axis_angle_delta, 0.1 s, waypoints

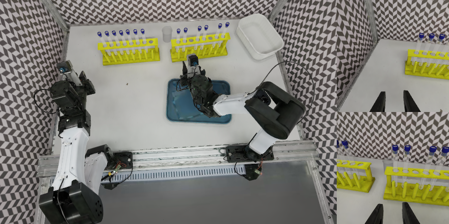R 382 -53 150, 97 19 -17, 20 -98 2, 26. L 322 377 198, 92 18 -34, 19 -98 0, 25. Camera -46 52 836, 30 -2 -95, -6 -100 0

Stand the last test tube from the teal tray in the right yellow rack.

right position: -0.2 -0.2 1.4; rotation: 0.68 -0.46 -0.56 2.9; gripper: 2.5
left position: 0.0 0.1 0.0; rotation: 0.73 -0.49 -0.47 0.5
